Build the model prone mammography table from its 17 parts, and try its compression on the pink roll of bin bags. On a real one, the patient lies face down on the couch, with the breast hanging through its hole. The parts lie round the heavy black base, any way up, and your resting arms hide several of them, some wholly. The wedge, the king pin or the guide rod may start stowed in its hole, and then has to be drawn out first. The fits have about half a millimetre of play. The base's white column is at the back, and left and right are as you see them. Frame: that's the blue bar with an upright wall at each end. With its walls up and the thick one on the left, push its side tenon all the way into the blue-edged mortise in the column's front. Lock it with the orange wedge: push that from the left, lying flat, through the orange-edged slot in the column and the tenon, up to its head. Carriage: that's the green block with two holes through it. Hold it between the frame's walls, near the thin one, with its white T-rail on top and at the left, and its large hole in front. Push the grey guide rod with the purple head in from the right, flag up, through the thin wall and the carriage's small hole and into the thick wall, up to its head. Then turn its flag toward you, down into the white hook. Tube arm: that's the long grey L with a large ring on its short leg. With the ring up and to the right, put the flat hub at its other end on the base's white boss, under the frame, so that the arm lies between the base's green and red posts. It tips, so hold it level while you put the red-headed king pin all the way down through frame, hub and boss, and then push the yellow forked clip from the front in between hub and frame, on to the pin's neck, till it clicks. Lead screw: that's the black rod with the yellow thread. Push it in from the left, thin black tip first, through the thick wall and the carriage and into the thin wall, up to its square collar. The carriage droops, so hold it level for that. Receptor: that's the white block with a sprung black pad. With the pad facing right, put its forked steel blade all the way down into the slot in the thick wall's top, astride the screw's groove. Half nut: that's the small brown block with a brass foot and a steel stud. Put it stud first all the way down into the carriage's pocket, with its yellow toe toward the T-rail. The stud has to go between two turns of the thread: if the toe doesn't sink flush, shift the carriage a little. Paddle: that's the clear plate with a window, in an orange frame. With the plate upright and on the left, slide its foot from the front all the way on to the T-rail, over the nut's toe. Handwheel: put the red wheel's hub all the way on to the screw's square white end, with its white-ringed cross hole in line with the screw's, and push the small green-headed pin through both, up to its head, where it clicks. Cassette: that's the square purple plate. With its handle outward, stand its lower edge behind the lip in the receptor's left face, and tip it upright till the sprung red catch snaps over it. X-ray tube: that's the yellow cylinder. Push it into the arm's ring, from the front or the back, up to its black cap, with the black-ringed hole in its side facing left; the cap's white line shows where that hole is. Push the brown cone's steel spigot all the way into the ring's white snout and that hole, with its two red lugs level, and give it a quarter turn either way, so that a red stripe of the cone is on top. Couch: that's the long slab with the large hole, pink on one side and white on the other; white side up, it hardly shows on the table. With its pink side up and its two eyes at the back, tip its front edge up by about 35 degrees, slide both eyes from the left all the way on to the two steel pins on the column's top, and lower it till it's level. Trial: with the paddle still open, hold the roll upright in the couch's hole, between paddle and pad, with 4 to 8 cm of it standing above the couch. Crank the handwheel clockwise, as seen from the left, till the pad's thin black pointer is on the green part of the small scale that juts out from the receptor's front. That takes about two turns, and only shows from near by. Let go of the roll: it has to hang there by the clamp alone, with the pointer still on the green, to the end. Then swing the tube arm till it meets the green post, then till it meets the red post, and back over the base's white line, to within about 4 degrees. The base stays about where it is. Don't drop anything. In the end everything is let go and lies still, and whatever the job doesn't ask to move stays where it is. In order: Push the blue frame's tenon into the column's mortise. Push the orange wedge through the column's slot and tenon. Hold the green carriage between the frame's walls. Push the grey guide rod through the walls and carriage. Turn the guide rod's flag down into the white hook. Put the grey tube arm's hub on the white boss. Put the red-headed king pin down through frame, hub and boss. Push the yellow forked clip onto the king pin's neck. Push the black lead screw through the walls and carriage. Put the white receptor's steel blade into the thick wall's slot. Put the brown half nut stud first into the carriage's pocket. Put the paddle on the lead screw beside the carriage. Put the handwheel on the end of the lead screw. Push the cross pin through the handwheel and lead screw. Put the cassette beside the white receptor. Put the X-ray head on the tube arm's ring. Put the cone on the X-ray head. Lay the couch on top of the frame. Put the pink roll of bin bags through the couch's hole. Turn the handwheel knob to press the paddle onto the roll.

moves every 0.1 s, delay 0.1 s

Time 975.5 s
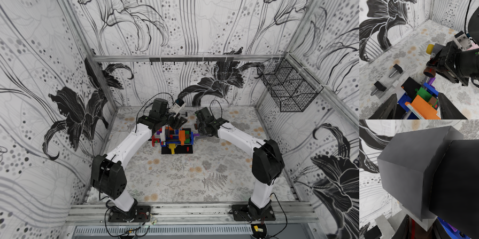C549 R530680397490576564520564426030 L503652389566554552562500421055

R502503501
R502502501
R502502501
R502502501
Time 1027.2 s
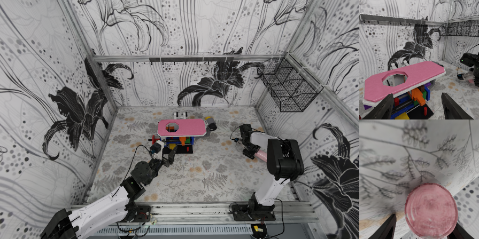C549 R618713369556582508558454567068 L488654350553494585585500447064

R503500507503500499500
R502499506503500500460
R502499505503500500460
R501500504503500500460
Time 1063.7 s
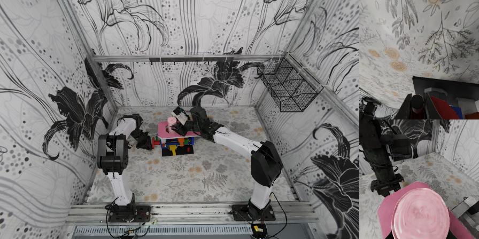C549 R487660385418541539546507589040 L455702370539591488496514599014

L501480565524497495490
L502478565525498495490
L503477564525498495490
L503478564525498495490
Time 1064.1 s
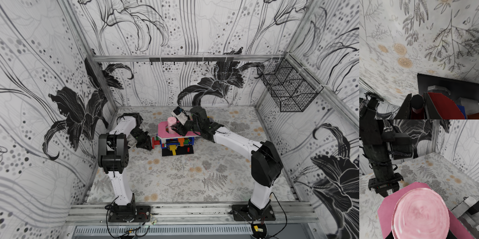C549 R487660385418541539546507589040 L455700368539590483496521598014

L503481563525498495490
L504485560525499496490
R499500500 L504488555523499496490
L505491549520499496490
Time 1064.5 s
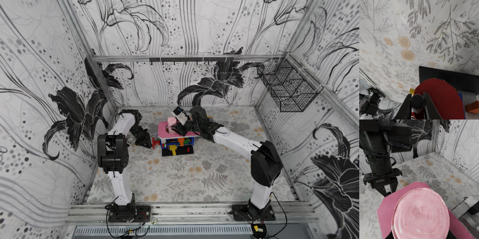C549 R487660385418542539546507589040 L455694369540590482495522598014

L505490544519499496490
L505491538516499496490
L505492531514498496490
L505492526512498496490
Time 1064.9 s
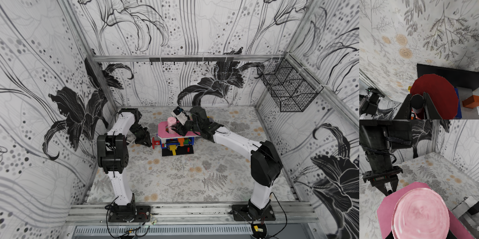C549 R487660385418542539546507589040 L455692370540590484496519598014

R499499500 L504492520510498496490
L504491515509499496490
L504491510507499497490
R499501499 L504493505506499497490
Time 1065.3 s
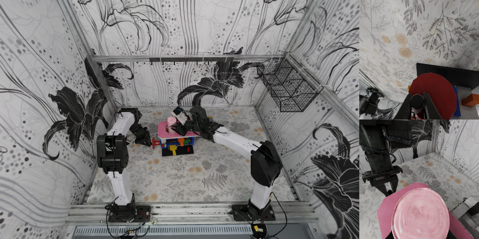C549 R487660385418541539546507589040 L455691370540590485495519598014

R499501499 L504493501504499497490
L504494497503499498490
R498501499 L503495493
L503496490501500498490
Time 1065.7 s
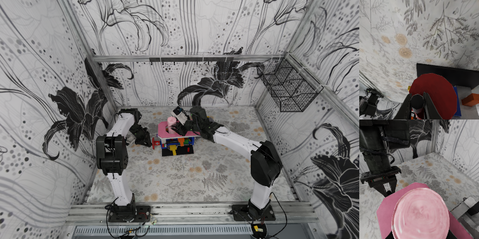C549 R487660385418541539546507589040 L455692370540591487495517598014

L502497488499500498490
L502498485
L501500483496500499490
L501501482497500500490
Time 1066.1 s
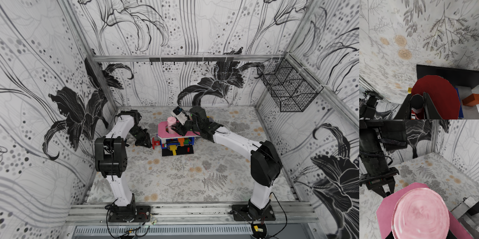C549 R487660385418542540546507588040 L455692369540591489494514599014

L500502481496500500490
L500504480495500500490
R498500499 L499506480494500501490
L498507482495500501490
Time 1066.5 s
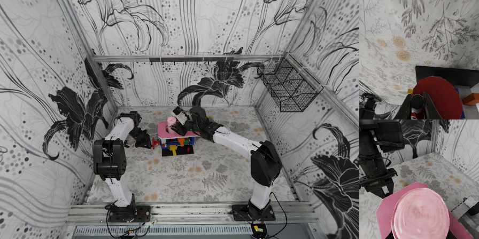C549 R487660385418542539546507588040 L455694368540592493494510599014

L497507485496500501490
L497507488497500501490
L498509490497500500490
L498510492498500500490
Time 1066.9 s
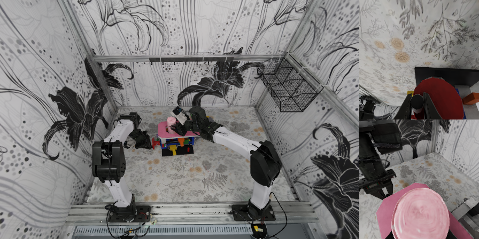C549 R487660385418542539546507588040 L455695368540592497494506600014

L498511494499500500490
L498509495
L498507495
L498507495496500500490
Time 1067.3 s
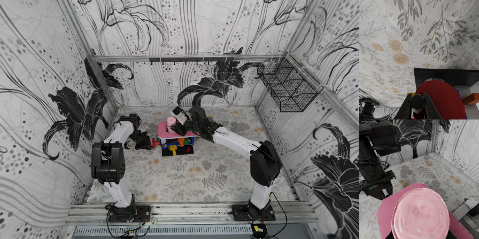C549 R487660385418542539546507588040 L455696368540592499494504600014

L498507495496500500490
L498507495496500500490
L497507495496500501490
L498507495496500500490
L498507495496500500490
L498507495496500500490
L499507495496500500490
L499507495496500501490
L499507495496500501490
L498507495496500500490
L498510496497500500490
L498513497
L498516499498500501490
L498516502499500501490
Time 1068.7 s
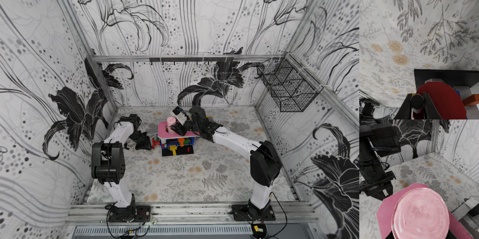C549 R486660385418542539546507588040 L455697368540592499494504600014

L498517504
L497516506500500500490
L497516507
L498517510
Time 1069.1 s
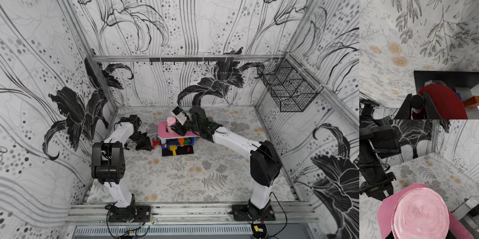C549 R486660385418542539546507589040 L455698368540592499494503600014

L499518512501500500490
L498519514
L498517514
L498516513
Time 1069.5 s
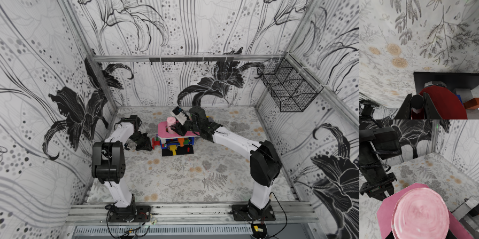C549 R486660385418542539546507589040 L455699368540592499494504600014

L498515513
L498514513
L498515513
L498514513
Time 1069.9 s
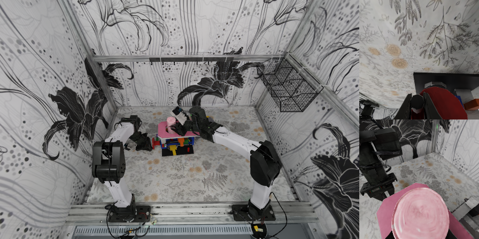C549 R486660385418542539546507589040 L455699368540592499494504600014

L499512512
L499507510503500501490
L499504508503499501490
L499502507
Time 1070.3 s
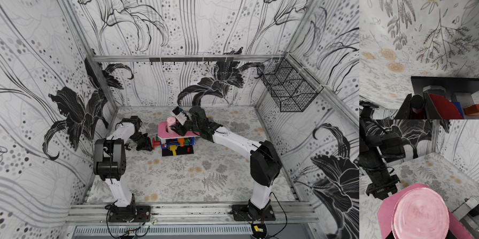C549 R486660385418542539546507589040 L455702369541591498495504600014

L499502506
L499501505
L499500505
L499500504
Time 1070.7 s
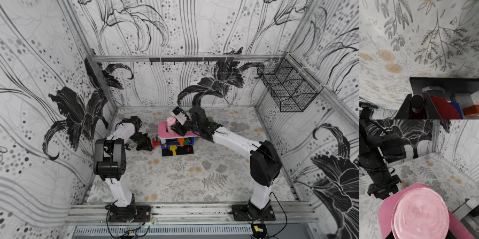C549 R486660385418542539546507589040 L455703370540591499495503600014

L499499504
L499499504
L499499503
L499499503
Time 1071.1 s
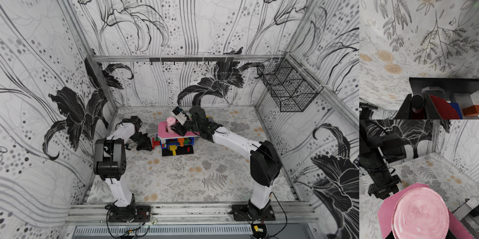C549 R486660385418542539546507589040 L455703370540592499495503600014

L499499503
L500499503
L500499502
L500499502
L500499502
L500499502
L500499502
L500499502
L500498502
L500498501
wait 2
L499501510503500499490
L498503518504500499490
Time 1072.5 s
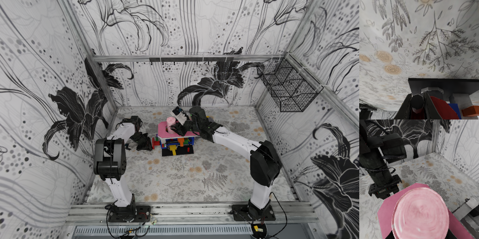C549 R486660385418542539546507589040 L455703370539592500494502600014

L497504522505499499490
L497502523506499499490
L498499521505499499490
L498498516504500499490
